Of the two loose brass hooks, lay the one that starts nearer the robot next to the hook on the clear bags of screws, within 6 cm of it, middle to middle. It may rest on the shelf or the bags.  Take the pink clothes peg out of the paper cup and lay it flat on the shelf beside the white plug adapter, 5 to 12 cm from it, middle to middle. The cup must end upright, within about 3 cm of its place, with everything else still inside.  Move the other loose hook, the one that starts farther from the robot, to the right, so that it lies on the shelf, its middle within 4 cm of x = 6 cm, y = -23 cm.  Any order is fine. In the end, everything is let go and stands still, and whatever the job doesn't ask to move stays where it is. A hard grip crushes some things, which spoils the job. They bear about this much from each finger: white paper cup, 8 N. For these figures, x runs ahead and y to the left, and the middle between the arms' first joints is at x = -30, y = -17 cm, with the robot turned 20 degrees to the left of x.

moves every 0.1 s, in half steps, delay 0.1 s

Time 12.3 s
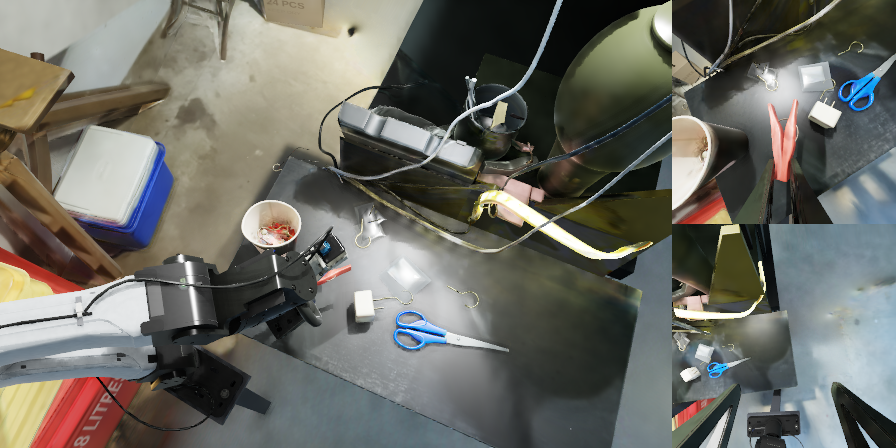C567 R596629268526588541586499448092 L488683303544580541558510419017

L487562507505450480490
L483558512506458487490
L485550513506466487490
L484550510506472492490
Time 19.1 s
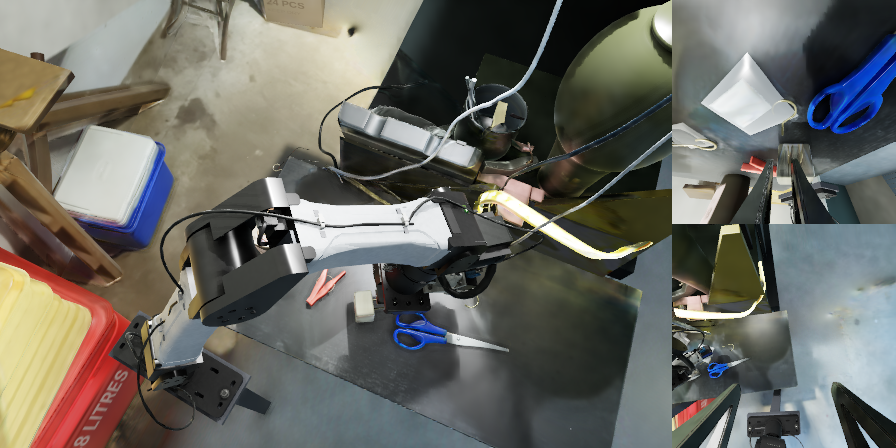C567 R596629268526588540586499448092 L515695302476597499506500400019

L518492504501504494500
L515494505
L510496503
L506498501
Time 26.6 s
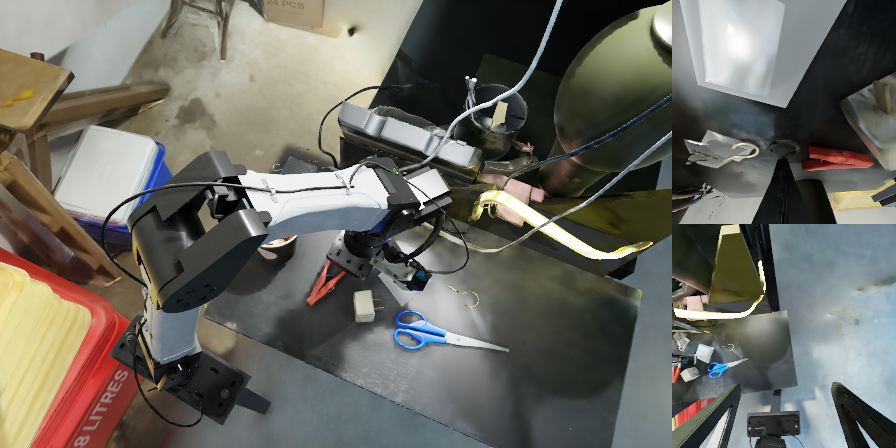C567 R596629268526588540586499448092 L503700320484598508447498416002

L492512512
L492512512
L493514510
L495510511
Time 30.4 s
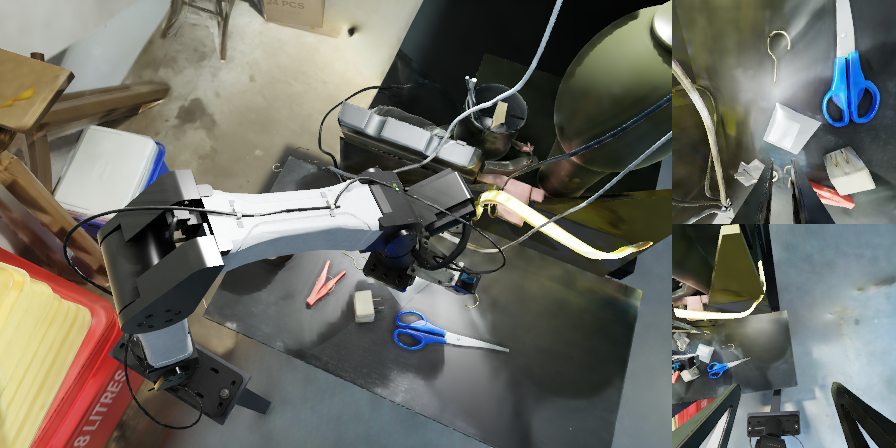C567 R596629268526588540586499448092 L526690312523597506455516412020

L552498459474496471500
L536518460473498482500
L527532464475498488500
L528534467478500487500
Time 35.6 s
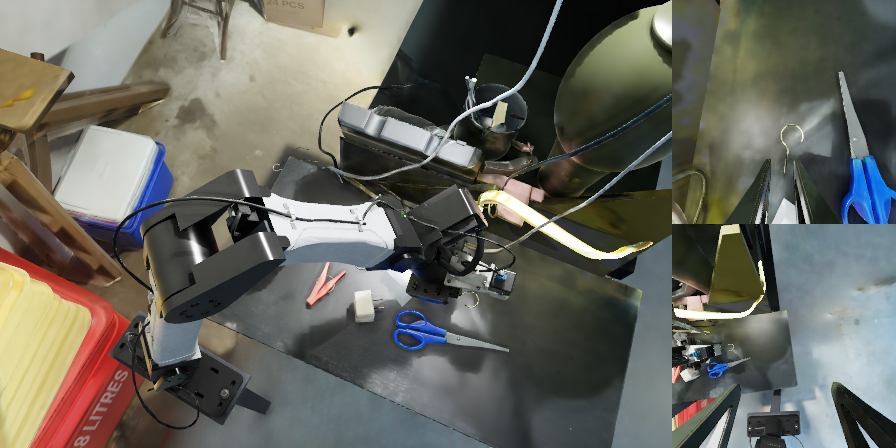C567 R596629268526588540586499448092 L546699306554584490463513408023

L487538498497498510500
L489534499497500510500
L493520501499500506500
L495512502
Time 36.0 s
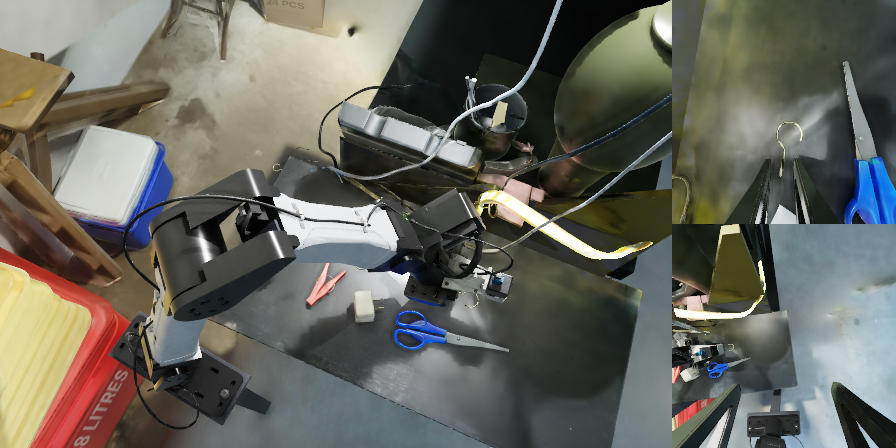C567 R596629268526588540586499448092 L545702306551585489463511408023

L495512502
L495512502500500504477
L495512502500500504477
L495512502500500504494
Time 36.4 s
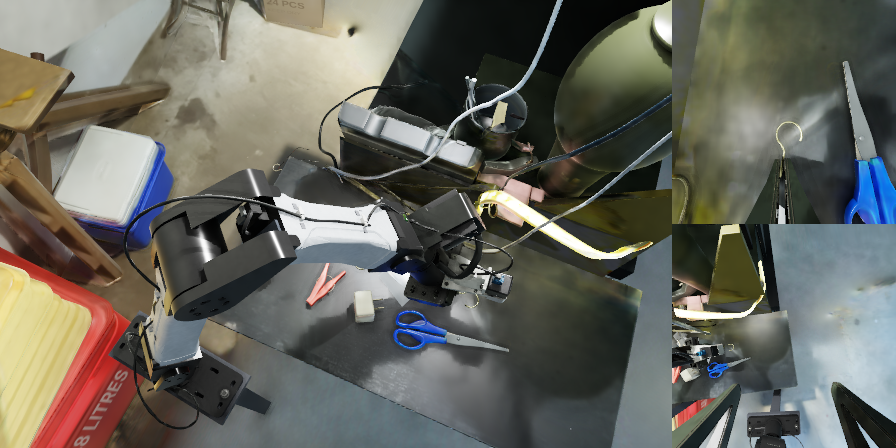C567 R596629268526588540586499448092 L545702306551585489463511408004

L496512503
L496512503
L496512503
L503500504
L509488504
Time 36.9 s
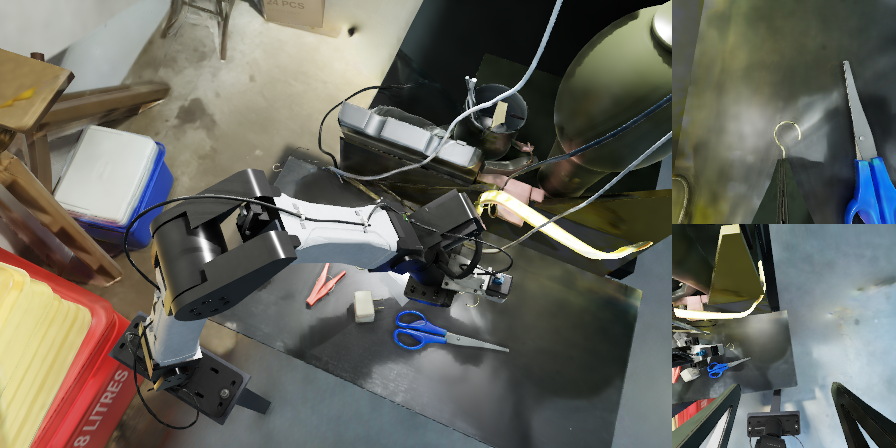C567 R596629268526588540586499448092 L545702306551585489463511408002

L503468504
L496450504
L497452505
L505452507504500491500
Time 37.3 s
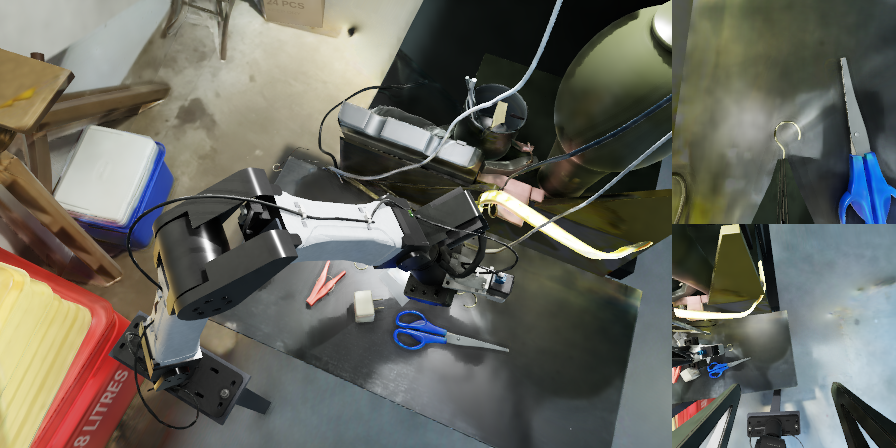C567 R596629268526588540586499448092 L544702305546588488463507408002

L514456507505500489500
L514456507505500489500
L514454507506500487500
L513456509505500489500
L513458506504500488500
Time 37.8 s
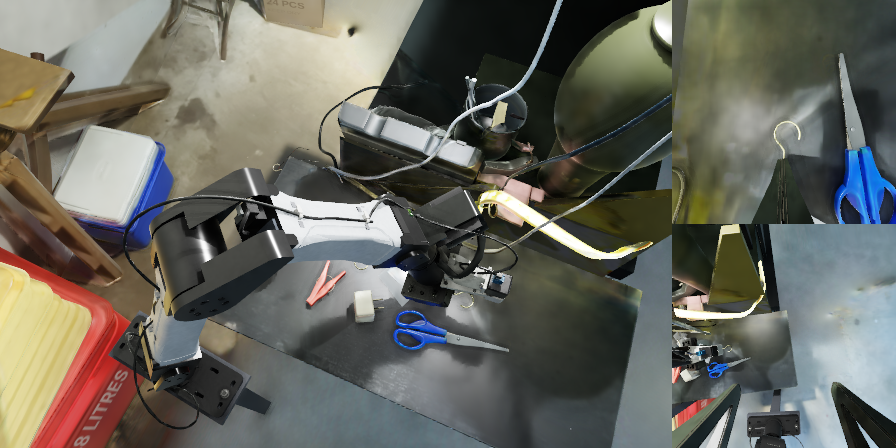C567 R596629268526588540586499448092 L543701305546588488463507407002

L512468504503502490500
L511480501501502494500
L507490499
L507494499
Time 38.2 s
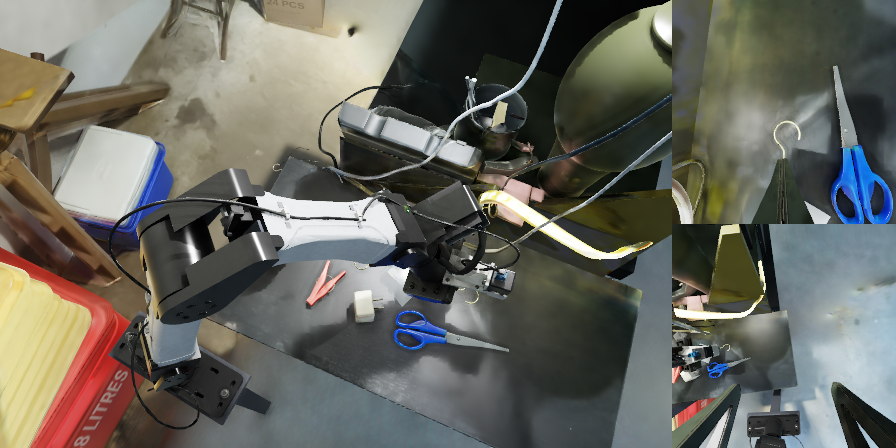C567 R596629268526588540586499448092 L544697306549587490463510408002

L505494498
L505496498
L503498499
hold
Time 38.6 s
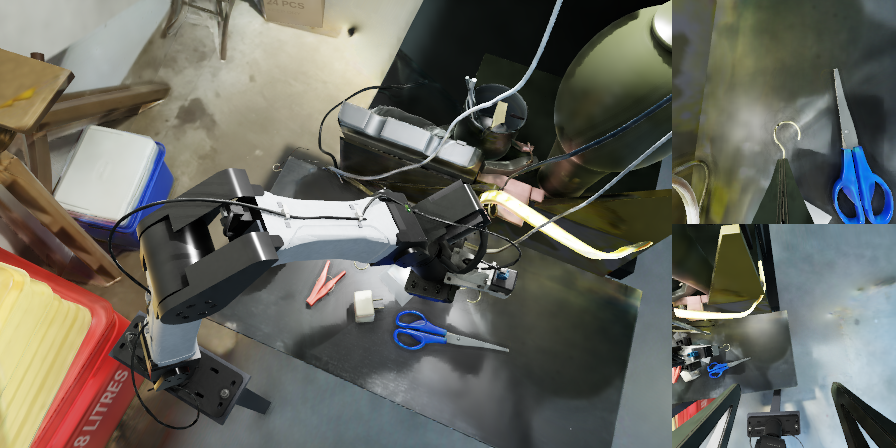C567 R596629268526588540586499448092 L544697306549586490463510408002

hold
hold
hold
hold
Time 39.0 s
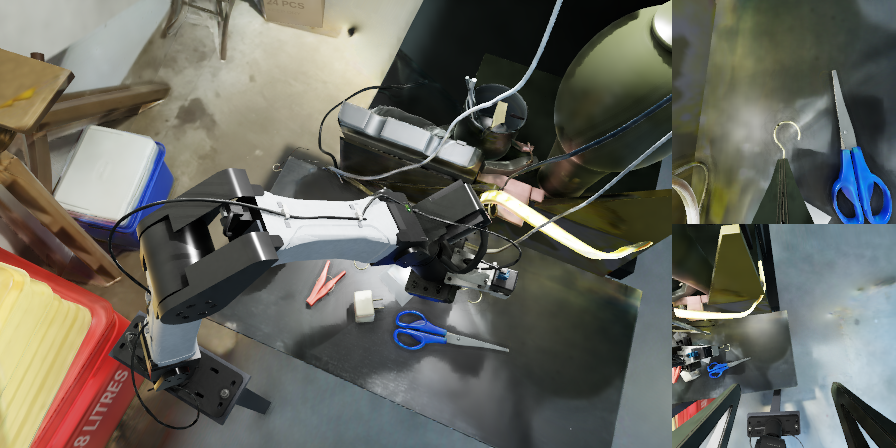C567 R596629268526588540586499448092 L545696306550586489462510408002

L505490489500494500500
L511478479500490500500
L526474462500480500500
L540474446500474500500
L553490444499466502500
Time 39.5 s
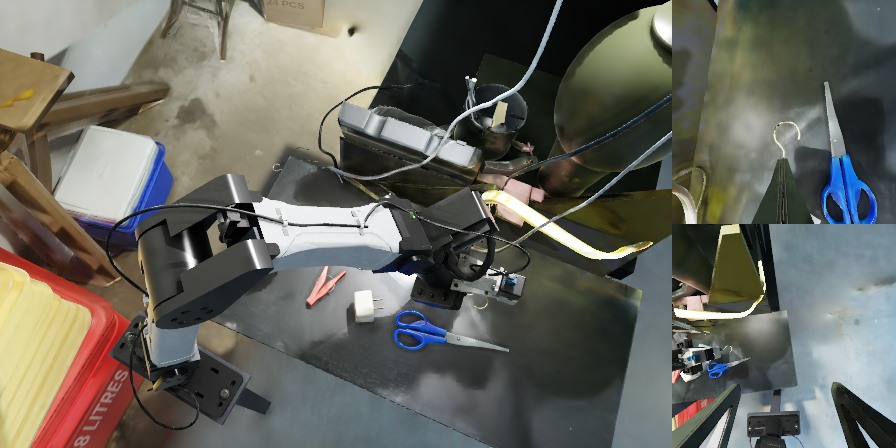C567 R596629268526588540586499448092 L547694301551586490465510407002

L557506453499460502500
L550518471498460504500
L546542487496462509500
L543552499494464513500
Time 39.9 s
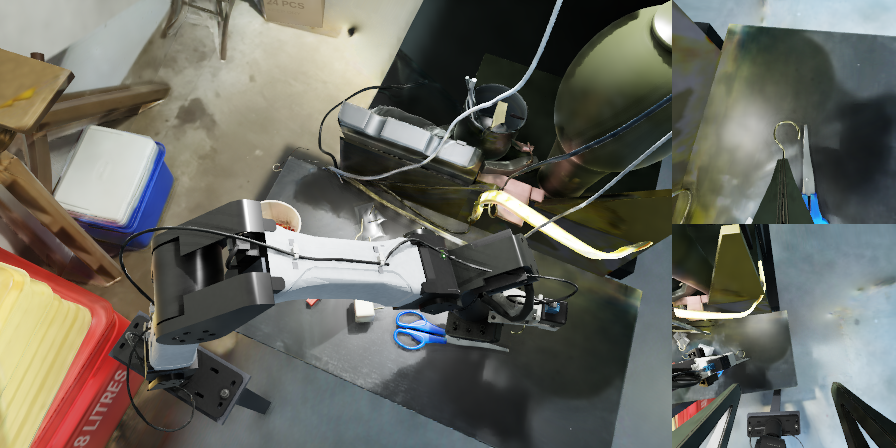C567 R596629268526588540586499448092 L557690291555584494476509403002

L541548503494468513500
L530548508492474512500
L521548511493480510500
L515550514493484510500
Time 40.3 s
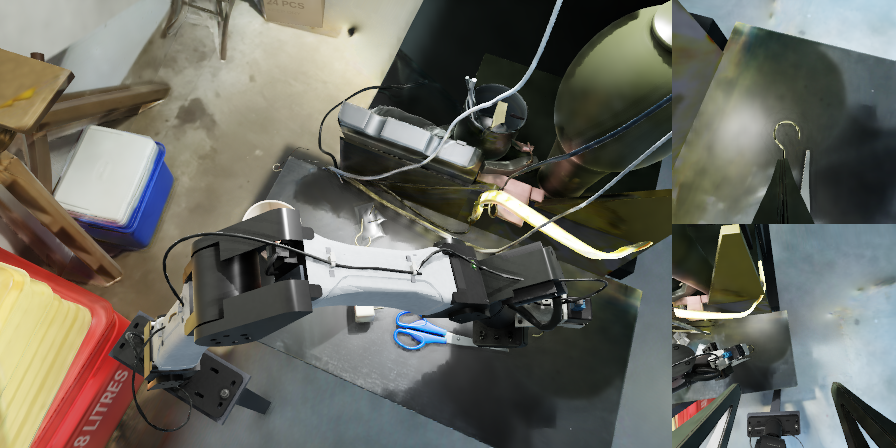C567 R596629268526588540586499448092 L565692290554584497487504401002

L508550515495486511500
L503546513497488510500
L497546510497490510500
L496548512497492510500
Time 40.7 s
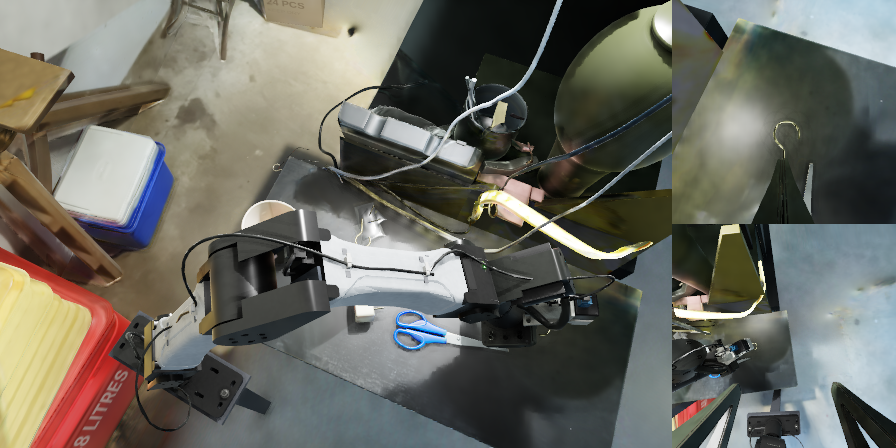C567 R596629268526588540586499448092 L567695291553584497490502400002

L496550512497492510500
L496550512498494508500
L496546512499494506500
L496542512499494506500
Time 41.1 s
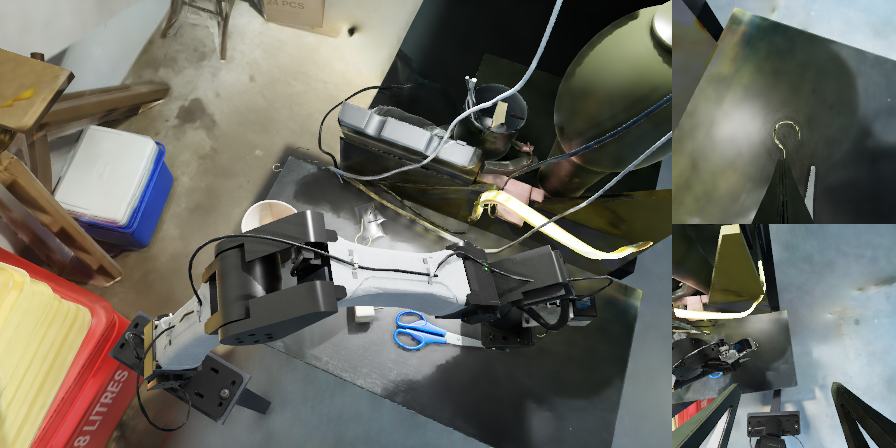C567 R596629268526588540586499448092 L568697291553585496491501400002

L493542510498494508500
L490542511498494508500
L490542511498494508500
L490540511498494508500
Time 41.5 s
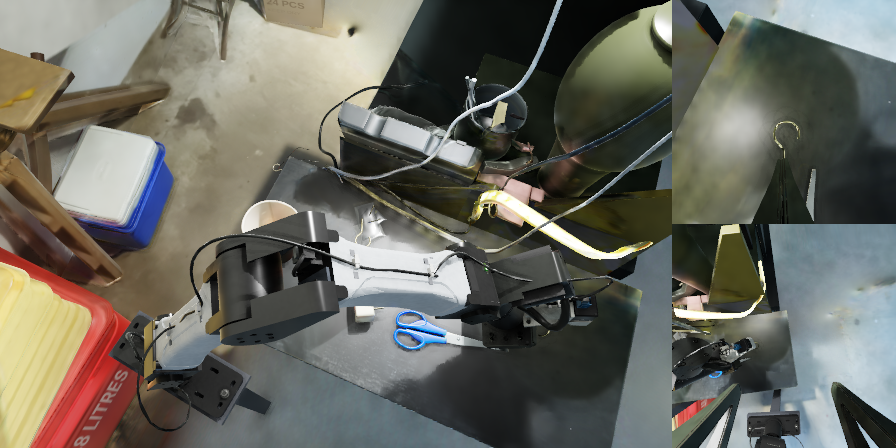C567 R596629268526588540586499448092 L568697291553585496491501400002

L490542511498494508500
L491536509498494508500
L490524506499496506500
L494512504
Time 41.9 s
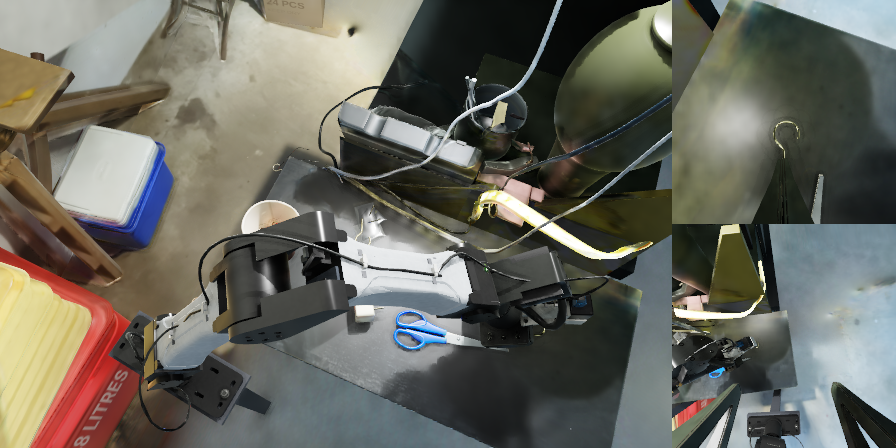C567 R596629268526588540586499448092 L568701292551586496493500400002

L495506502
L495506502
L495506502
L495506502
L495506502
L495504502
hold
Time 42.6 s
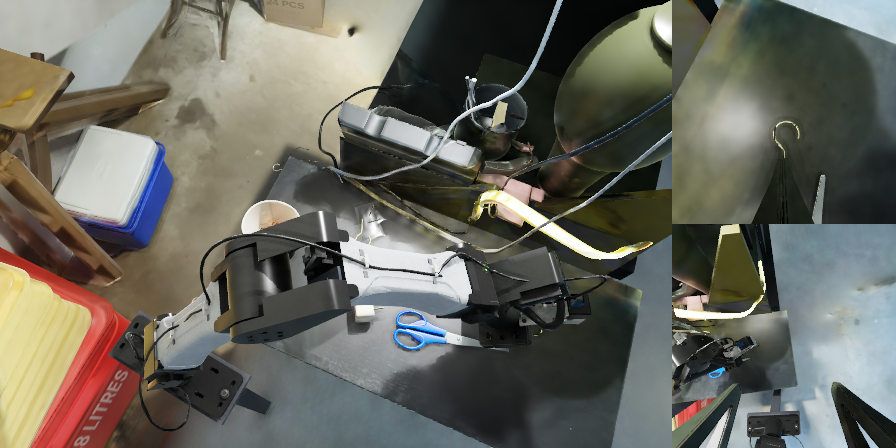C567 R596629268526588540586499448092 L567702292551586496493500400002

hold
hold
hold
L500500500500500500520
L500498500500500500520
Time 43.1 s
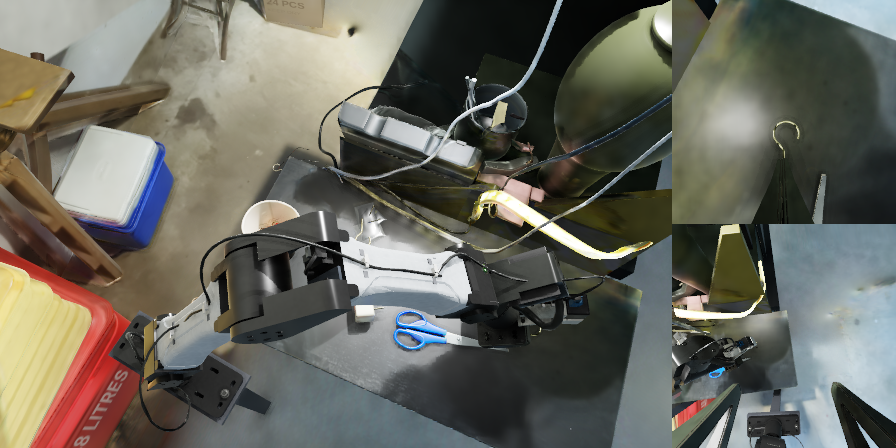C567 R596629268526588540586499448092 L567702292550586496493500400004

L500498500500500500513
hold
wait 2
L501480494503498499500
L500462487
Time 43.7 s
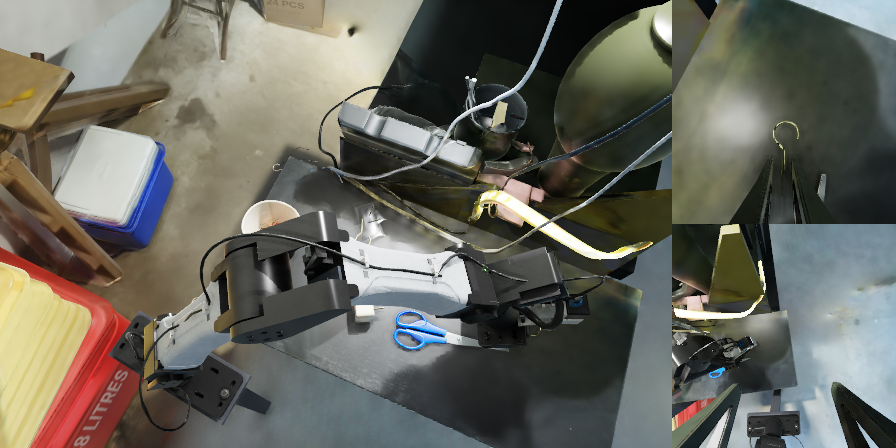C567 R596629268526588540586499448092 L567702292550587497493500400020

L491438473505496498506
L487412464505496494506
L486388475503500490513
L480378490499504488510
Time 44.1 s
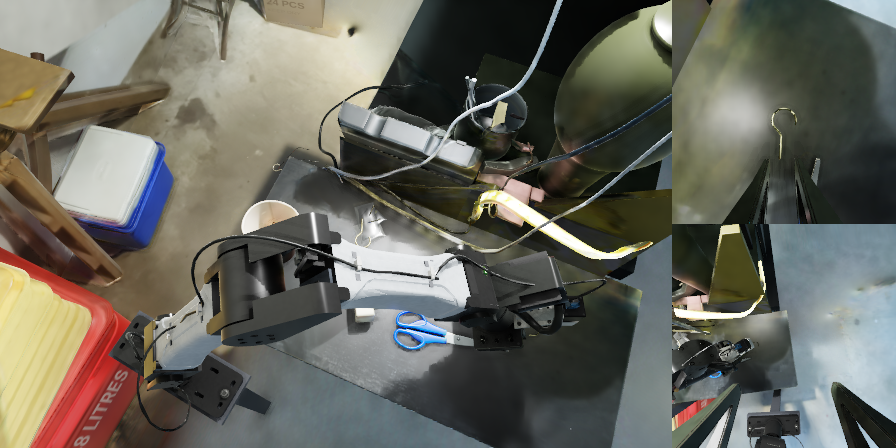C567 R596629268526588540586499448092 L563699290546589499496501400028

L483388507496504489515
L490400515496504489510
L503422513499504488505
L517432502499506484500
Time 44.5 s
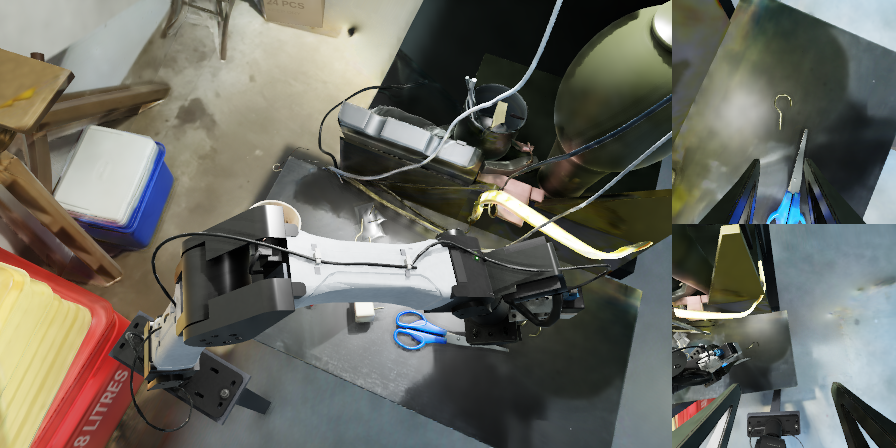C567 R596629268526588540586499448092 L557689292544590499497500400045

L520438492499506484500
L520440492499506484500
L520440492501506485500
L520440492501506485500
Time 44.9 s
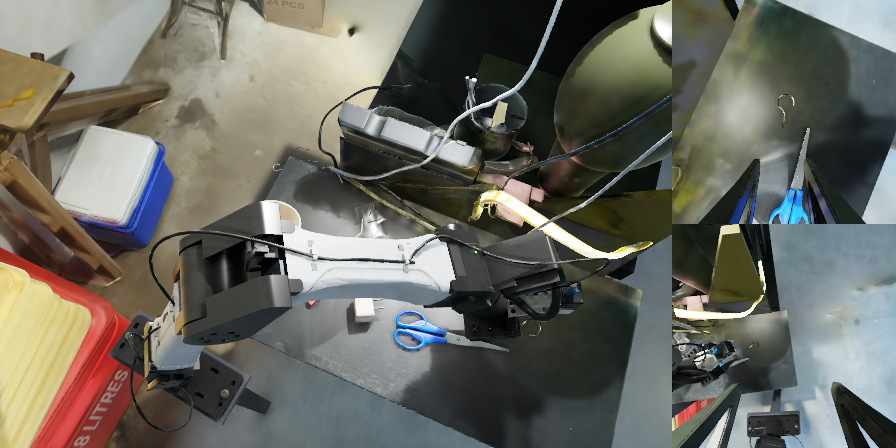C567 R596629268526588540586499448092 L557688292544590498496500400045

L517446493500506487500
L511466492500504491500
L503490495
L500506496
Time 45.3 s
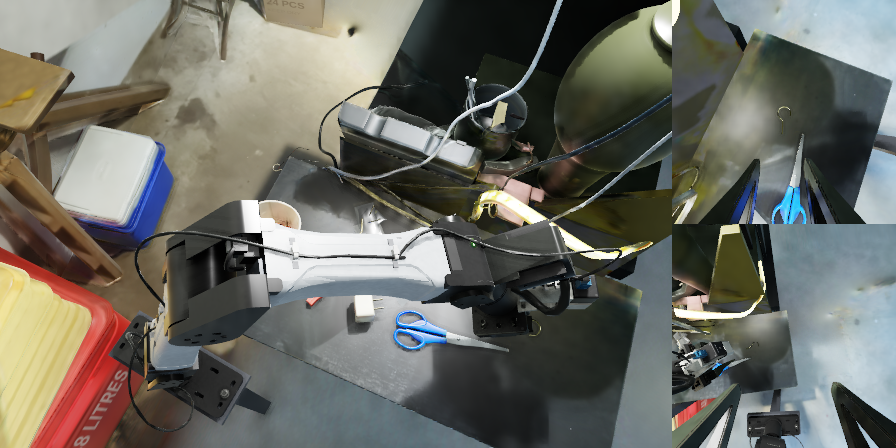C567 R596629268526588540586499448092 L560680292551586498494501400045

L499508497
L499508497
L501508498
L500508500
L499506502
L499506502
L500506500
L500506500
L500506500
L500506500
L500506500
L500506500
L500506500
L499506502
L499506502
L500504500
hold
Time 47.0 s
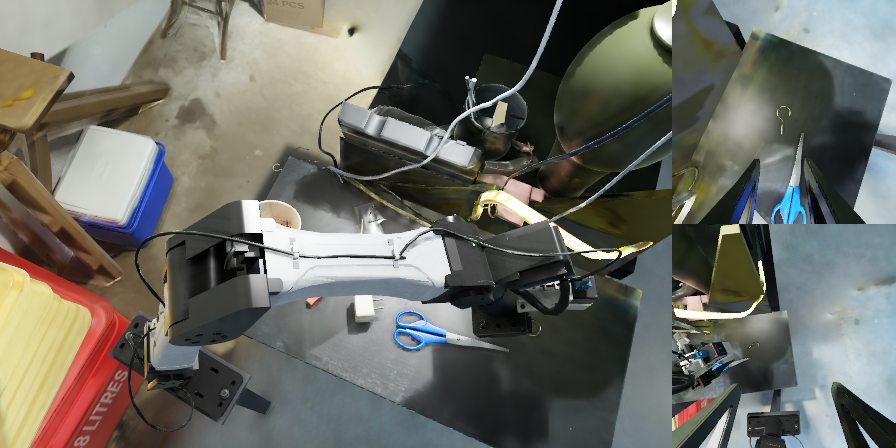C567 R596629268526588540586499448092 L560680292550586497494500400045

hold
hold
hold
hold
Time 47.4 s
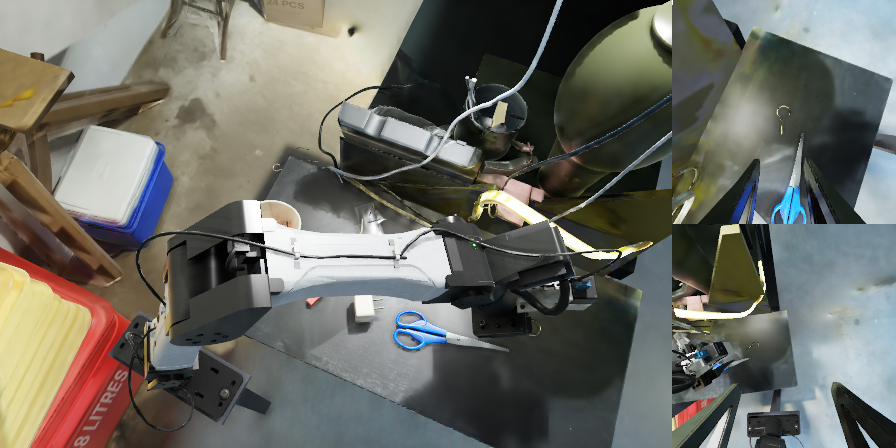C567 R596629268526588540586499448092 L560681292550587497494500400045

hold
hold
hold
hold
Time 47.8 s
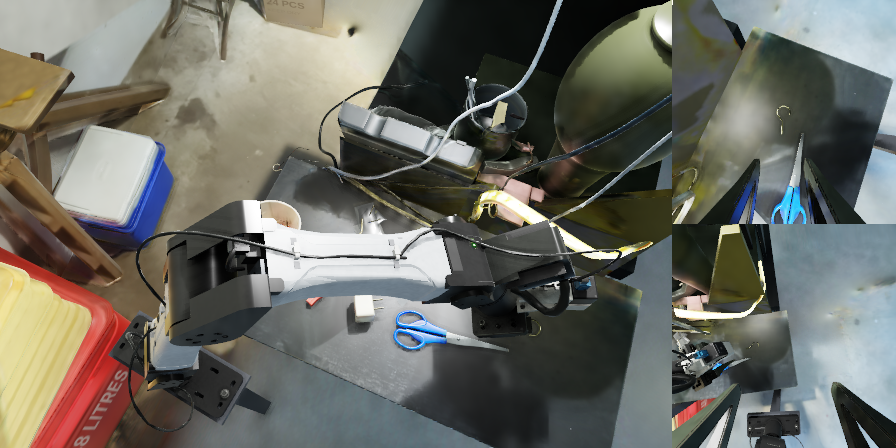C567 R596629268526588540586499448092 L560681292550587497494500400045

hold
hold
hold
hold
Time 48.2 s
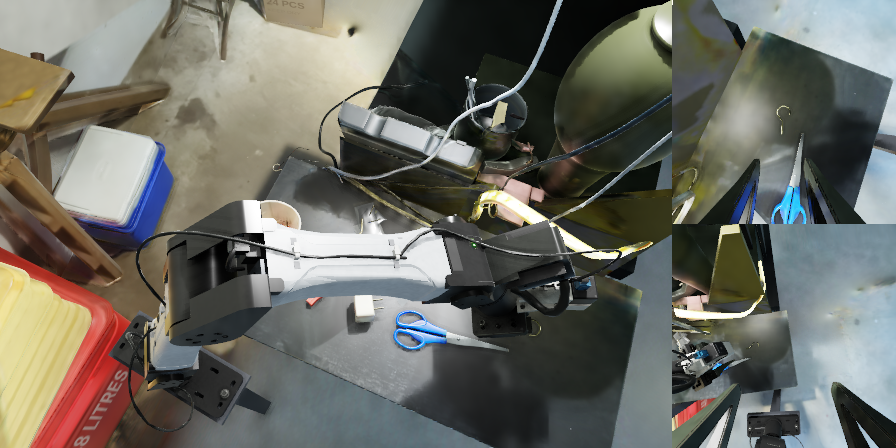C567 R596629268526588540586499448092 L560681292550587497494500400045

done
